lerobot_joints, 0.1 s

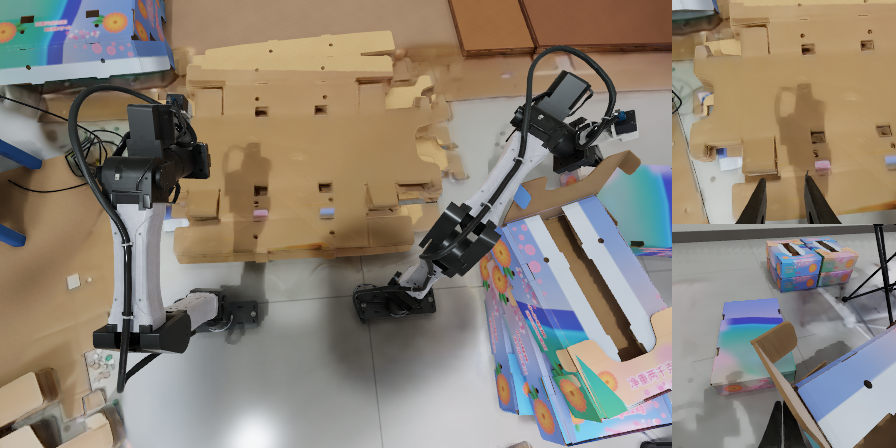R joints -43 96 102 -50 57 37, 196 -611 363, -29 -88 -38, -95 30 3, 0. L joints -6 70 94 -76 0 0, 279 201 344, 63 -7 -78, -10 -99 0, 25. Camera -151 -29 1017, 36 -6 -93, -8 -100 3
{"right_j1.pos": -43.4, "right_j2.pos": 95.6, "right_j3.pos": 101.9, "right_j4.pos": -50.3, "right_j5.pos": 57.4, "right_j6.pos": 37.1, "right_grip.pos": 0, "left_j1.pos": -5.9, "left_j2.pos": 69.9, "left_j3.pos": 94.3, "left_j4.pos": -75.6, "left_j5.pos": 0.5, "left_j6.pos": -0.1, "left_grip.pos": 27}

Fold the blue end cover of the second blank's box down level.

{"right_j1.pos": -45.6, "right_j2.pos": 93.5, "right_j3.pos": 101.4, "right_j4.pos": -50.1, "right_j5.pos": 53.2, "right_j6.pos": 34.1, "right_grip.pos": 0, "left_j1.pos": -5.9, "left_j2.pos": 69.9, "left_j3.pos": 94.3, "left_j4.pos": -75.6, "left_j5.pos": 0.5, "left_j6.pos": -0.1, "left_grip.pos": 28}
